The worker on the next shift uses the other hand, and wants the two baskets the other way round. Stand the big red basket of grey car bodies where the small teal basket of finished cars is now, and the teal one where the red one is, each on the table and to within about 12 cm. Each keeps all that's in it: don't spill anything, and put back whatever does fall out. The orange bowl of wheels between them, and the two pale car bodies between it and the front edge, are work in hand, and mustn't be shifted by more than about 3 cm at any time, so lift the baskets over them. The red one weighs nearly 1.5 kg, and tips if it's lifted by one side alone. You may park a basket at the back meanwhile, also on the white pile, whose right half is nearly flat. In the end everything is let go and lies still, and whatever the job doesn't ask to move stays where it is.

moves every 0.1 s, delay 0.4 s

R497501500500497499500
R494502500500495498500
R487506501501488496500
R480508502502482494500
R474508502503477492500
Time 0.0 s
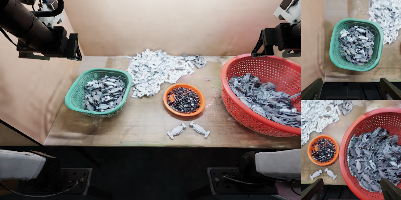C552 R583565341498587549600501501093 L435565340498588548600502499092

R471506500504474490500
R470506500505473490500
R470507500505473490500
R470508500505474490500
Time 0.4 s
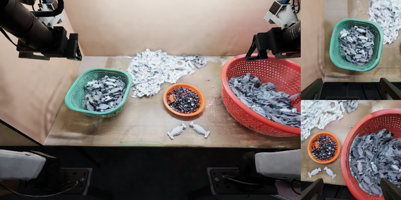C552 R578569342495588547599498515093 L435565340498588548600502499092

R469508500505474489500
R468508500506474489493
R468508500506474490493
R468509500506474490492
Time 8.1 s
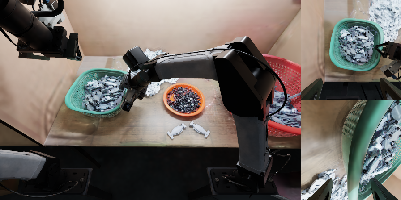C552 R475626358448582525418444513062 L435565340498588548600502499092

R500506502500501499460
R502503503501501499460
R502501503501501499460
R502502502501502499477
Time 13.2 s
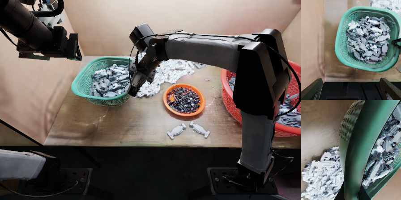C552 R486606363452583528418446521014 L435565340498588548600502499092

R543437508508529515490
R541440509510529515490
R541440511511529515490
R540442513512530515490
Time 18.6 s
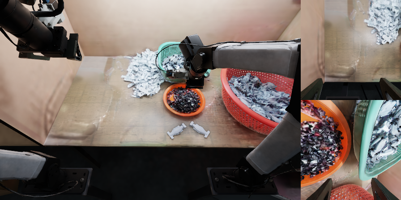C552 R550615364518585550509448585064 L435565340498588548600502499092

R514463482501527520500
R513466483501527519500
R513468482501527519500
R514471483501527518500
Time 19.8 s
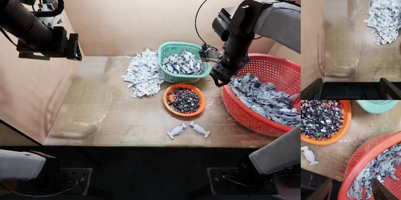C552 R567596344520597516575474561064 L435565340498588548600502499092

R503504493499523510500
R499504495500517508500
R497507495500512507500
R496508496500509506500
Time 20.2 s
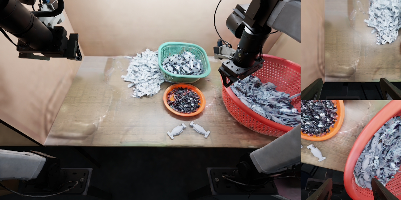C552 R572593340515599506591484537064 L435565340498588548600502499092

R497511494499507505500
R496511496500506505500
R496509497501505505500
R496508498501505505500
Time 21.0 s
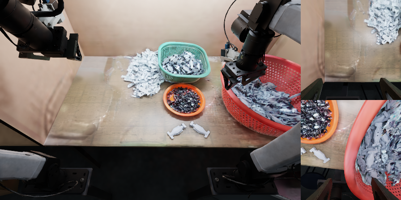C552 R573597338512599501596488525064 L435565340498588548600502499092

R496502498502504504500
R496502498502504504500
R496502498502504504500
R496502498502504504500
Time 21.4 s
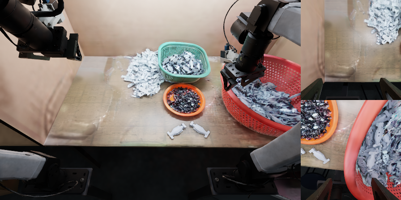C552 R573598339512599501596488524064 L435565340498588548600502499092

R496502498502504504500
R496500499502503504500
R497498499502502503500
R498496499
R499496499
R499496500
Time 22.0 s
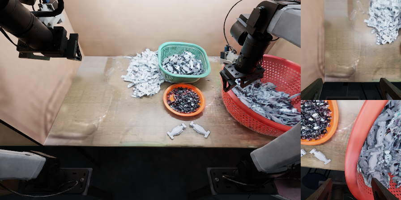C552 R573599338510599500597490522064 L435565340498588548600502499092

R500496499
R500496500
R500496500
R500496499
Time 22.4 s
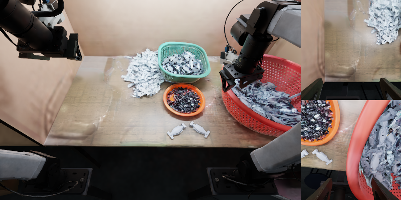C552 R572599338509600500597492521064 L435565340498588548600502499092

R500496499
R500496500
R499496500
R499496500
R500496499
R499496500
R499496500
R499496500
R500502501502501500500
R501509502503502500500
R501515501
R502516499
R502513499
R502510499
R502508499
R502507499
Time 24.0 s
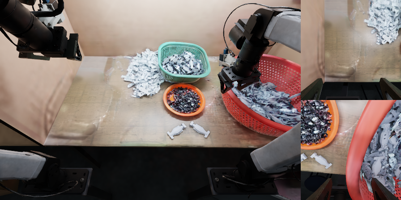C552 R572605339508600501598491519064 L435565340498588548600502499092

R502506499
R502505499
R501506499
R501504500
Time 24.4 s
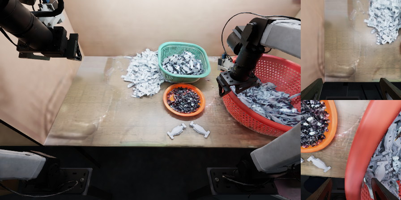C552 R573609339508600501598491519064 L435565340498588548600502499092

R501501499501500500460
R501499500501500500460
R501498500501500500460
R500498500501500500475
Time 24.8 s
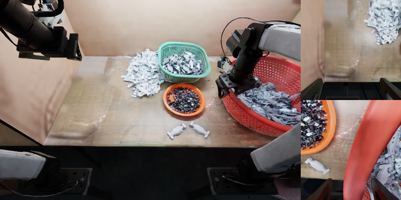C552 R573611339508600501598491518064 L435565340498588548600502499092

R499498500501500501478
R499498500501500501478
R499498500501500501478
R499498500
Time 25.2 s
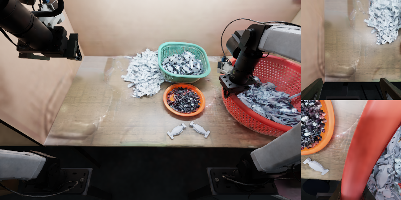C552 R574612339509600501598491519023 L435565340498588548600502499092

R499498500
R499498500
R499498500
R499498500
R499498500
R499498500
R499498500
R499498500
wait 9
R495499500
R491500499
R482500497
R474500495
R465499494
R462499494
R466499494
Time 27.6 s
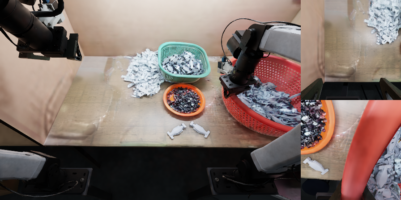C552 R574612339509600502598491519023 L435565340498588548600502499092

R470499494
R474499495
R476499495
R478499496
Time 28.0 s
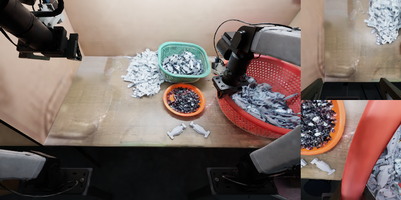C552 R566612338510599502598490518023 L435565340498588548600502499092

R479499496
R481499497
R482499497
R481499498
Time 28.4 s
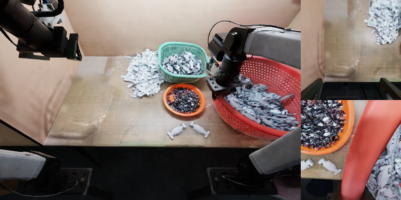C552 R561612337510599503598489518023 L435565340498588548600502499092

R482499498
R484499498
R487499499
R488499500
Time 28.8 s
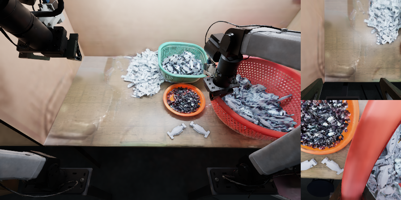C552 R559612336510599503598489518023 L435565340498588548600502499092

R488499500
R488499500
R488499500
R488499500
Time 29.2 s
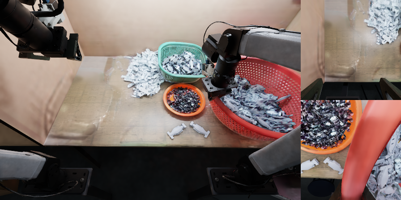C552 R557612336510599503598489518023 L435565340498588548600502499092

R490499501
R493499502
R494499503
R493499503
R494499502499500501540
R494499503499500501540
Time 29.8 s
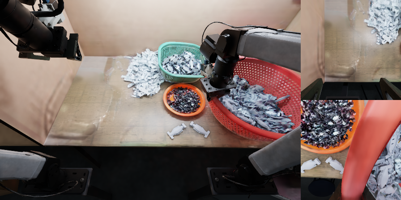C552 R556612335510599503598489518023 L435565340498588548600502499092

R496500503500499500540
R505504501499498496518
R508504501499498494511
R510504501499497493500
R510504502499497493500
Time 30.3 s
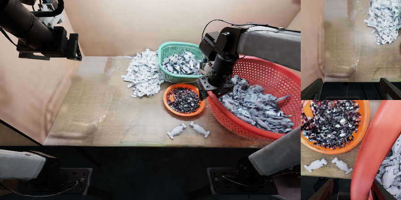C552 R552610336505600503599495516064 L435565340498588548600502499092

R510504502499496493500
R511504502499496493500
R511496502500496492500 L508502500500500499500
R511488501500496492500 L515504499501499497500
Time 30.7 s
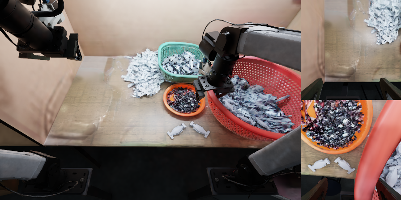C552 R551610336503600503599497514078 L435565340498588548600502499092

R513477503501496492500 L529507498501499495500
R514469504502497492500 L536509497502497493500
R515468505503497492500 L536509497502495493500
R525473507505497492500 L535509497502493493500
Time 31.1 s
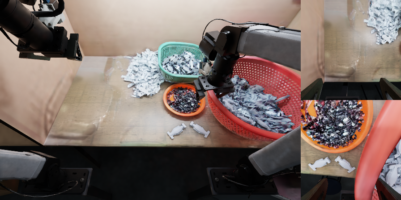C552 R551609335502600502599497514078 L436565340499588548600502499092

R534478508506497492500 L536508497502493493500
R542480507506496492500 L538509497501493493500
R537486506504495491500 L525509499500493496500
R542490506504494491500 L526511500500493496492
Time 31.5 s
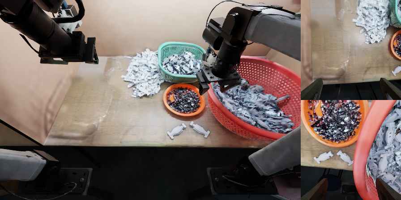C552 R551597335502600503599498514078 L450568339507587549600494496092

R549494506504494491500 L530511501500494495492
R557494506504494491500 L538512499500495495500
R545497504503493491500 L526511500499494497500
R544499504503492491500 L527510500500494496495
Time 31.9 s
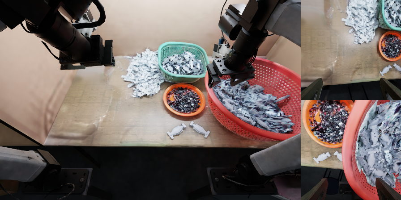C552 R559591336501600509599498512078 L462570337512586550599487499089

R548500505502492491500 L531509500501494495495
R555500503502493492500 L539510499500495494500
R543502502500492492500 L527510500499495497500
R542502502501492492495 L528508501500495496495
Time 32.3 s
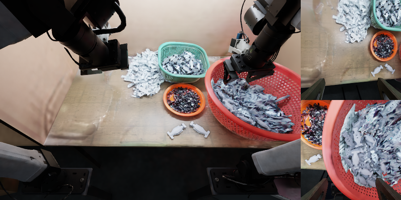C552 R571588338502599516599497511078 L473572336516585550598481500083

R546502503502492493495 L533503501502495494495
R554501503502493493500 L541503500502496493500
R542502501500493493500 L530501501501496495500
R541502503501492493500 L531500502501496494500
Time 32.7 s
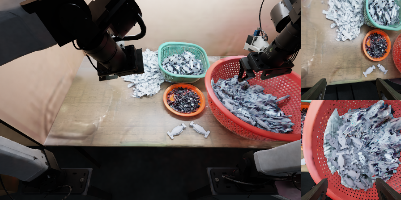C552 R583587339503598520599495510076 L484576335519585549597477502078

R545504504501493494500 L535498503502496492500
R554505504501494494500 L544500501502496491500
R542508503498493495500 L532501501501496494500
R542510504497492495500 L532501501500496494494
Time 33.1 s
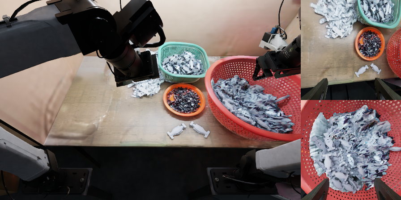C552 R595585340503596527599494510074 L494580334522585548596473504076

R545511504498493495500 L536500502500496493494
R554511504500494495500 L544501501500497491500
R543512502498494496500 L533502500500497493500
R542513502498494496500 L533503500499497493500
